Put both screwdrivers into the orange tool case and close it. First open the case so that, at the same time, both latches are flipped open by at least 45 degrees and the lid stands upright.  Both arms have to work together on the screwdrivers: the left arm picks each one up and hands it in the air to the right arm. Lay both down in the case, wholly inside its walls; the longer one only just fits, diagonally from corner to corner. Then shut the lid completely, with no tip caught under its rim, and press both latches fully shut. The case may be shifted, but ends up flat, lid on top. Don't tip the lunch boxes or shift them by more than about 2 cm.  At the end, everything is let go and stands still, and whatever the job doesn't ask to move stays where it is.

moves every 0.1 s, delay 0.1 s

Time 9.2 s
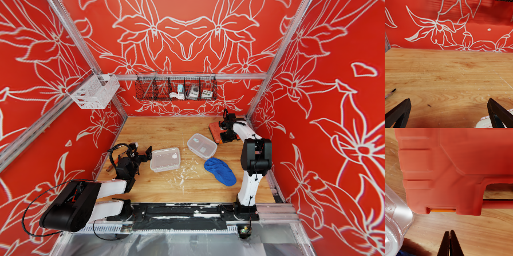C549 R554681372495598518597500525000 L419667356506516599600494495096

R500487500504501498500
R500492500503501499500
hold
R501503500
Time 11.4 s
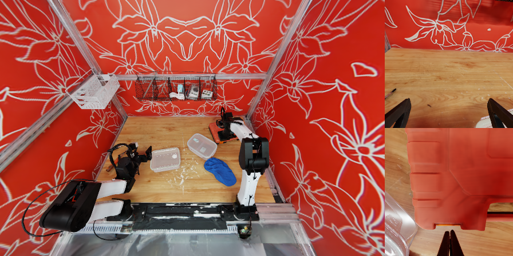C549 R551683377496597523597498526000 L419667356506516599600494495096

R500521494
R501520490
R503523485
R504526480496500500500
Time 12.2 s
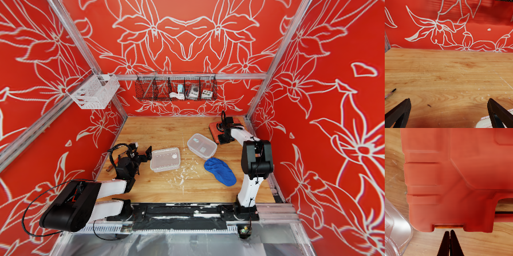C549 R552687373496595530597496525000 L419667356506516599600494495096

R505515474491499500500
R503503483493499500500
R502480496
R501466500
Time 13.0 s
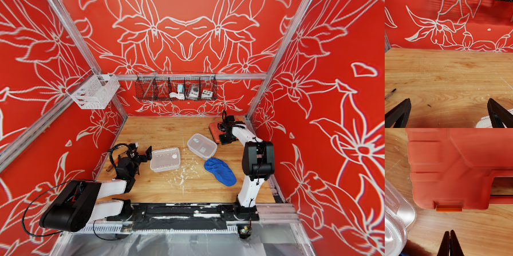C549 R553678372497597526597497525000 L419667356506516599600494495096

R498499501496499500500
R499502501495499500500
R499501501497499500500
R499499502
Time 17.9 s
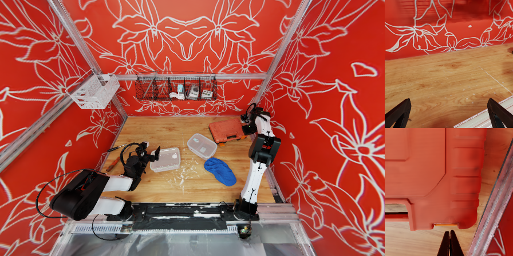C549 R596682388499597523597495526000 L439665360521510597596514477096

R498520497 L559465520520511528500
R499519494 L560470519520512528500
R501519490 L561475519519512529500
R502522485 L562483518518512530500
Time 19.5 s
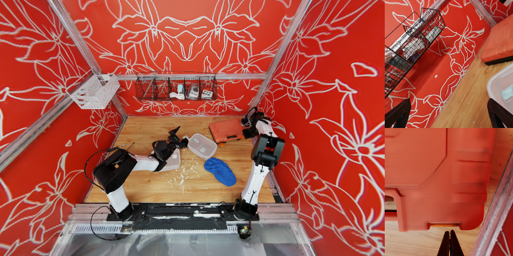C549 R597686385498596528596494527000 L486651373553494584557576469096

L501496502
L501498502
hold
hold
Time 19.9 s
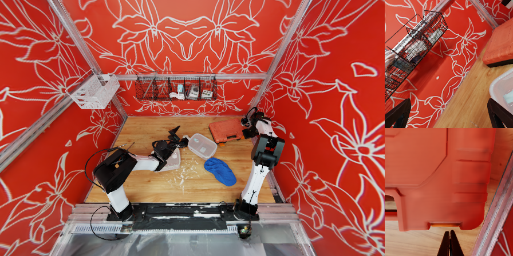C549 R597686385498596527596494527000 L487650373553492584558576470096

hold
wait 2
R498496499498500500500 L506501502501501503500
R497492498496501501500 L513502503502503506500
R496488500495501501500 L530506507506506513500
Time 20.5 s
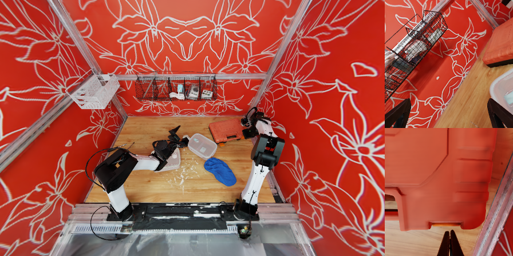C549 R597685385498597526596495527000 L488649374553491584557577472096

R496487503495501501500 L545513509508510520500
R496492504496501501500 L561519510510514527500
R496497504496501501500 L566524510511516532500
R497501501497501501500 L565524509512516534500
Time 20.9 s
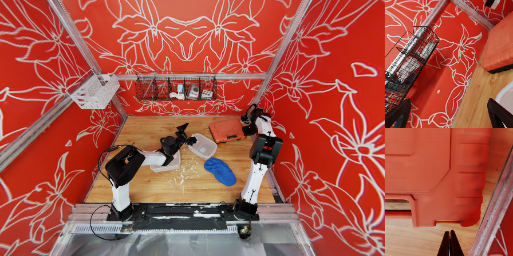C549 R595681387497597524596496527000 L504650380563492577539589477096

L563526508512516534500
L558528506510515533500
L555531506509514532500
R502500500 L544531503506512528500
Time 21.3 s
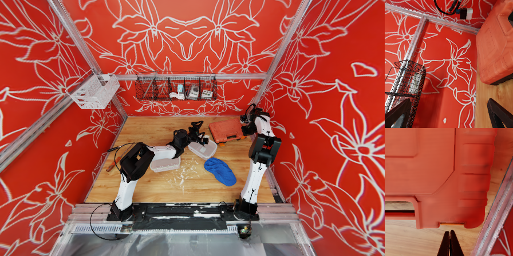C549 R595681387496597522597498526000 L523652384574500568511599489096

R502500501 L535530501504510524500
R502500501 L520528498501507518500
R502500501 L510524496499505512500
L504520495497503508500
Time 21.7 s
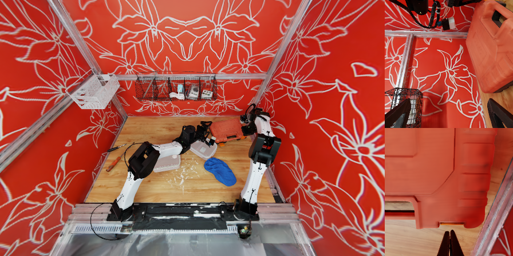C549 R595682387497597522597497526000 L531656386577509563493600495096

L503515496497503505500
L503513496497502504500
L503511496497502503500
L502509497497502502500
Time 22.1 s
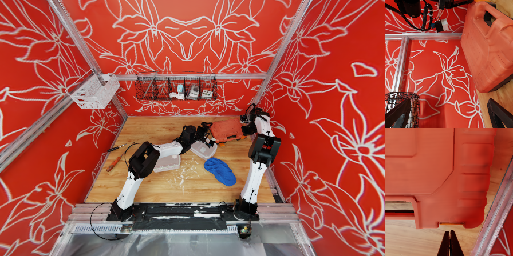C549 R595682387497597522597497526000 L531659385578512562490599494096

L502506498
L501503498
L501500499
hold
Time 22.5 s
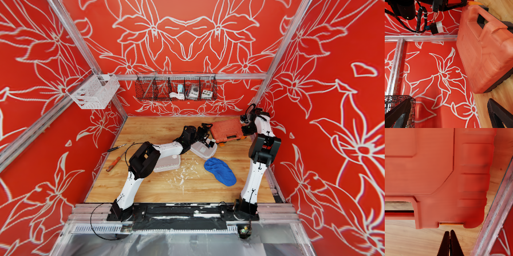C549 R595682387497597522597497526000 L532661384578514560488599492096

hold
L500498500
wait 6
R501503501
R501505502
R501509502
R501513502499500500500
R501516500
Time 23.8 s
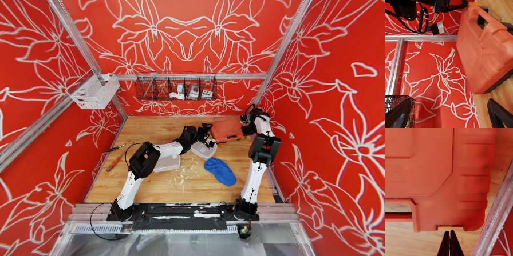C549 R595683388497597523597497526000 L532661384579514560488599492096

R500520497
R501522491
R502526485
R504530476
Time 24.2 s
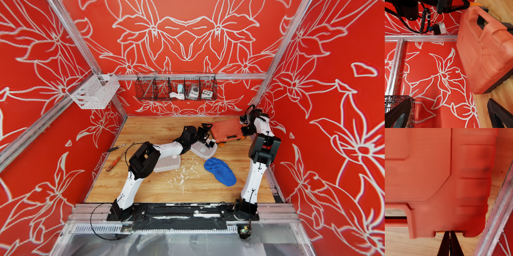C549 R595684388498597525597495526000 L532661384579514560488599492096

R505533468496500501500
R506530465495500501500
R506529460492499501500
R504518469492499501500
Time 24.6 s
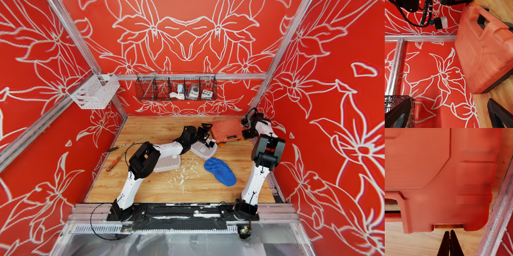C549 R597688381498596527597496525000 L532661384579514560488599492096

R500505481494498501500
R499479496
R498464500
R496461507
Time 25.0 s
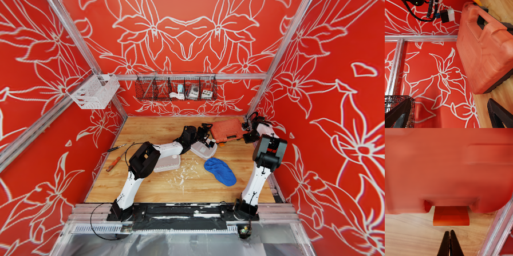C549 R598687378497597522597497525000 L532661384579514560488599492096

R493468510
R492483506497499501500
R489497501495499502500
R489503496494500503500
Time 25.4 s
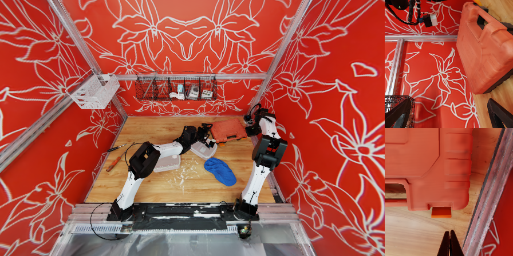C549 R598678384499597526596494526000 L532661384579514560488599492096

R492501499495501502500
R494498500497501501500
R494498499
R494500496
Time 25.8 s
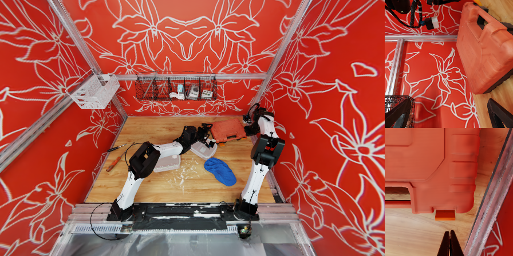C549 R597678384498597523596496526000 L532661384579514560488599492096

R496500497
R497500498
R497500498
R497500498
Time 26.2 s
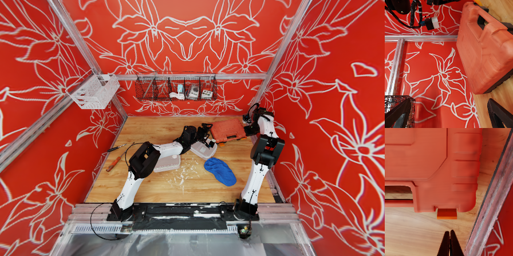C549 R597678384497598522597497526000 L532661384579514560488599492096

R497501498
R498500499
hold
hold
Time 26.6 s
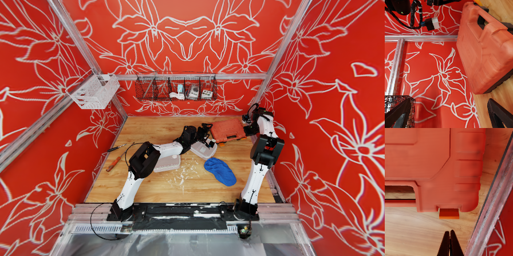C549 R596678384497598521597497526000 L532661384579514560488599492096

hold
R499505503
R498510507
R498515508
R499519509
R501518506
R502517503
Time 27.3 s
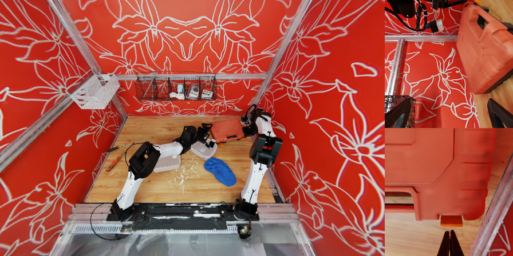C549 R595683385497598520597498526000 L532661384579514560488599492096

R503516499
R504512497
R505508494
R506501492503500499500
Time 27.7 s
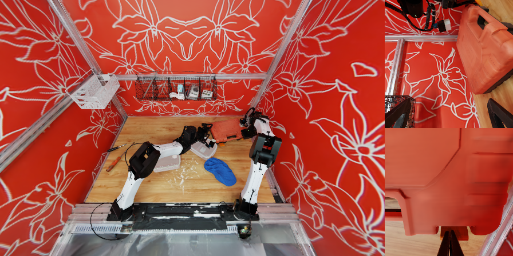C549 R595690383496598518597499526000 L532661384579514560488599492096

R507493491504500499500
R508487490505500498500
R510486489505499498500
R510487490505499498500
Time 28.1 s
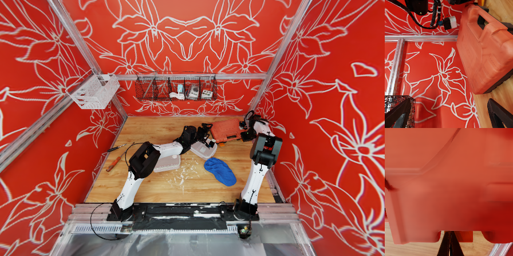C549 R595692379496598517597500525000 L532661384579514560488599492096

R508480496505499498500
R506472501505498498500
R504461507512498500514
R503452511519498501510
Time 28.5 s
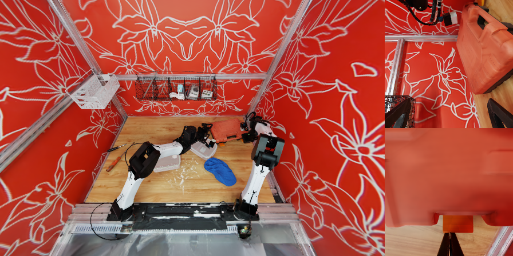C549 R596689378496598519597499525008 L532661384579514560488599492096

R501457514527499503539
R500468516532498505530
R499480520534498506540
R500485526536498506524
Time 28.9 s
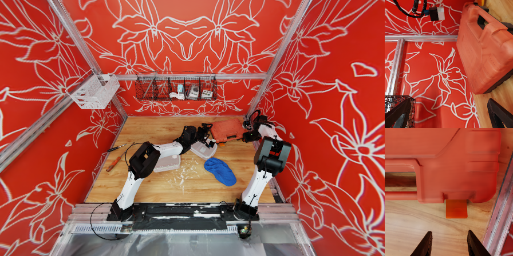C549 R595685377492593537597499524053 L532661384579514560488599492096

R500483531538497506534
R501476533540498505522
R503471532537498503522
R504467529533498502511
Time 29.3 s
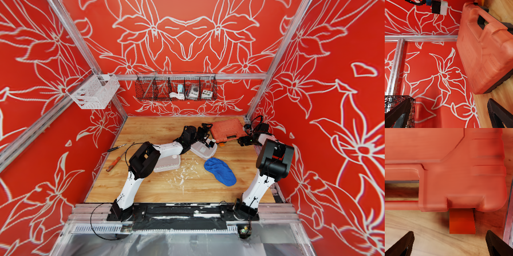C549 R593689380485580558597501524091 L532661384579514560488599492096

R505465525525498500506
R504466519519499499500
R504469514514499499500
R503474509511499499500
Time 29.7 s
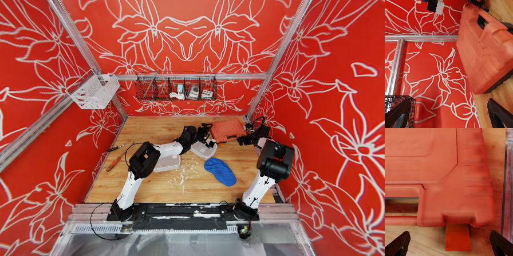C549 R594686385484571569597499524096 L532661384579514560488599492096

R502477506509499499500
R502479505509499499500
R502482504507499499500
R502488503505499500500
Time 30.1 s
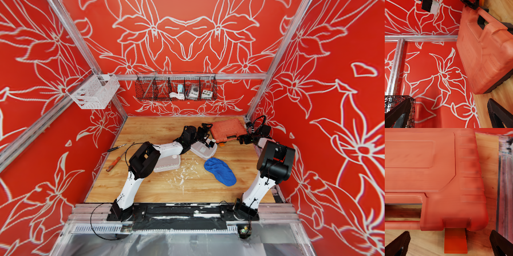C549 R594682386484566573597497524096 L532661384579514560488599492096

R501496501
hold
hold
R500502499
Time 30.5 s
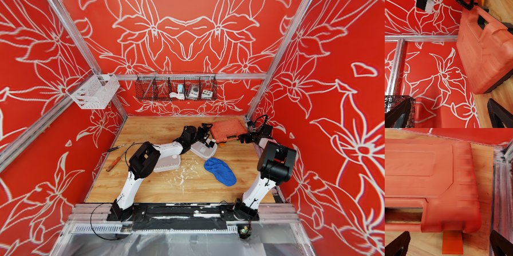C549 R594680386483564575597497525096 L532661384579514560488599492096

hold
R500502499
R500502499
R500502499
R500502499
R500502499
hold
R500504503
R499507506
R498509509499501500500
R498510511
R500512513
R500510514
R500508515
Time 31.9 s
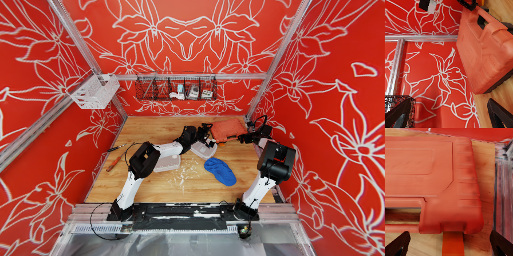C549 R594683387483565574597498524096 L532661384579514560489599492096

R500506516
R501507516501502498500
R501506513
R501505511
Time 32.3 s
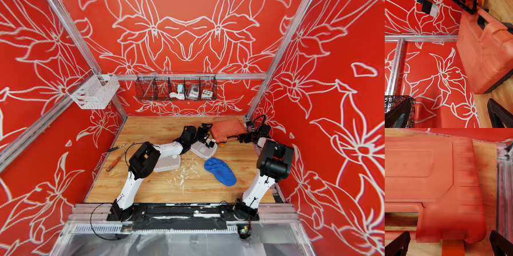C549 R594684389483565574597498524096 L532661384579514560489599492096

R501504509
R501504509
R501505508
R501505508
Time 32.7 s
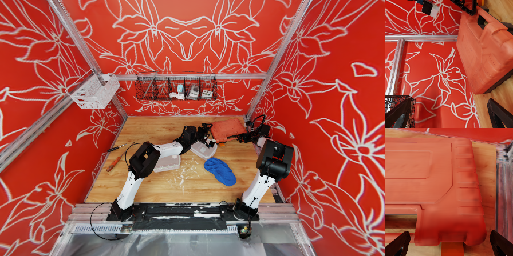C549 R594684390484565575597497523096 L532661384579514560489599492096

R501504507
R501501505
R502499503
hold
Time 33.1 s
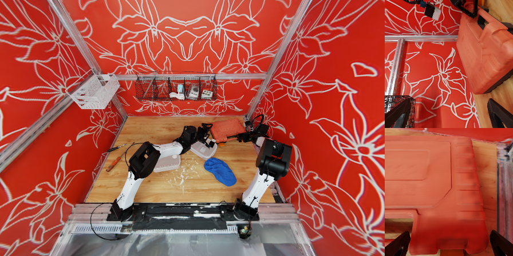C549 R594685392485565575597496523096 L532661384579514560489599492096

hold
hold
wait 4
R500500499500500500495
R499500499500500500495
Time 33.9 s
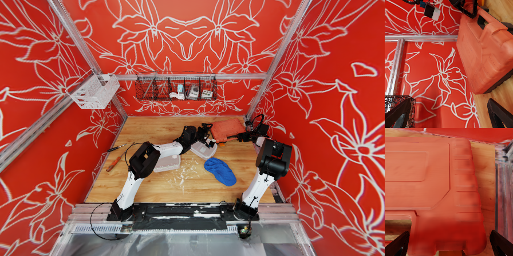C549 R594685392485565575597496523094 L532661384579514560489599492096

R499500499500500500492
R499500499500500500492
R499495500498500500492 L503501502
R501489500496500499492 L506501504
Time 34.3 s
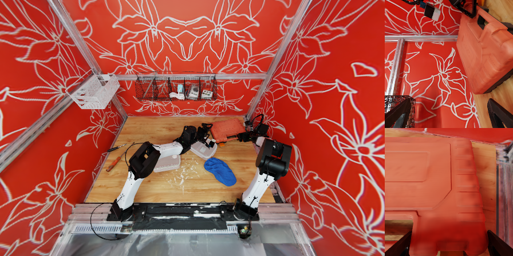C549 R593685392485565574597496523084 L532661384579514560489599492096

R501478502492501498492 L510502506
R500469504490501498495 L513509508500500500500
R499462506488501497495 L515521507
R498459508489501498506 L516532507496500504500
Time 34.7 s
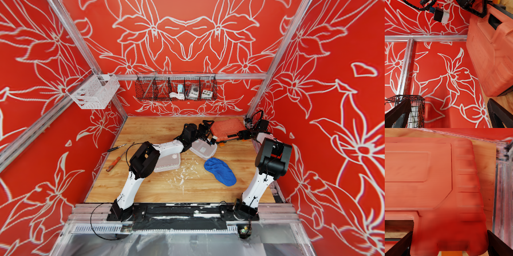C549 R594677394487574566597496523084 L535654387579508561493600497096

R497459509489500498500 L515533505496500504500
R496465508489500498500 L513528505496500504500
R497475505491500499500 L509524503497500504500
R497479503492500498500 L506523502497500504500
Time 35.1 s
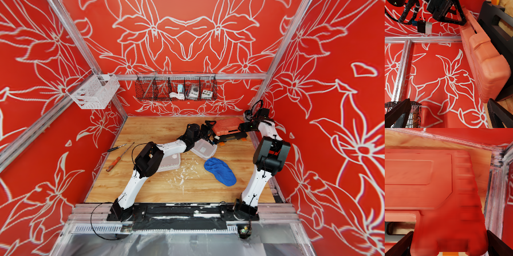C549 R593668398489580558597497524084 L538656389579508561493600496096

R497481503494500498500 L503523501496500504500
R497480504494500499500 L503525500496500504500
R497483502497500499500 L503525500496500504500
R497485501497500499500 L503524500496500504500
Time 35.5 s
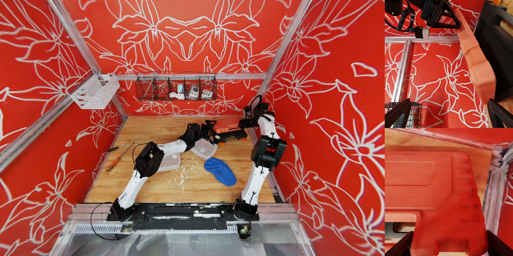C549 R592665400490584553597497524084 L539656389579508561493600496096

R497486501 L503522500497500503500
R497485503498500499500 L502515499498501502500
R497485503498500499500 L501505499
R496485504498500499500 L500498500
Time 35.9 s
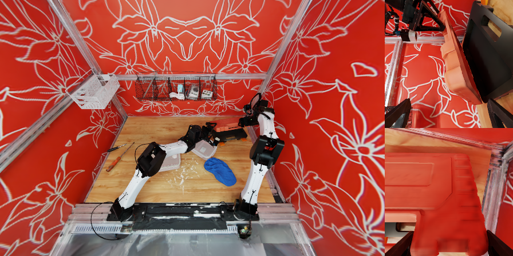C549 R592663401490586550597498523084 L539663389579513560489599493096

R496484504498500499500 L500495500
R497487502 L500495500
R497489500 L500496500
R498491499 L500496500
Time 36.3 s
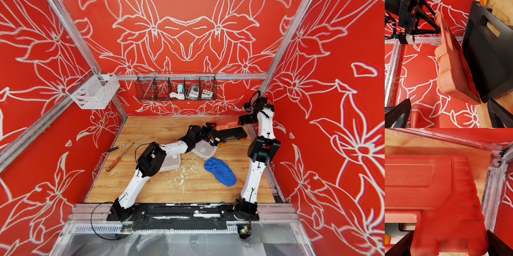C549 R592661402491588547597498523084 L539663389579513560489599493096

R498491499 L500496500
R498491499 L500496500
R498492500 L500496500
R498493501 L500496500
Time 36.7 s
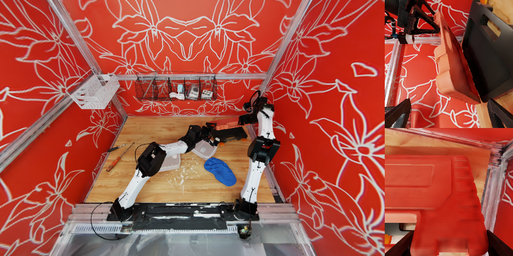C549 R592661402491588547598498522084 L539663389579513560489599493096

R498493501502498499500 L500496500
R498494501 L500496500
R498494501 L500497500
R499494501 L500497500
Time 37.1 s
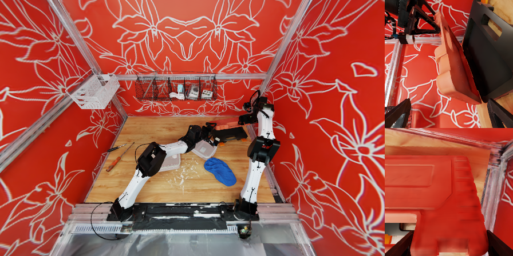C549 R592661402492588547598498522084 L539663389579513560489599493096

R498495501 L500498500
R499495501 L500498500
R499496500
R499496500
R499496500
R500496500
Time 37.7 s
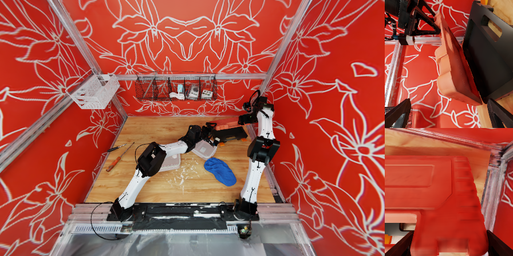C549 R591661402491588547597497523083 L539663389579512560490599493096

R500496500
R500496500
R500497499
R500497500
R500497500
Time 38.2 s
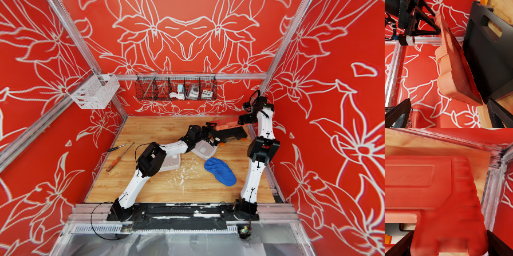C549 R591660402491588547597497524083 L539663389579512560490599493096

R501497500
R501498500
R501497500
R501498500
R500498500
R501498500
R501498500
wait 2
L502499502
L504499503
L508500506
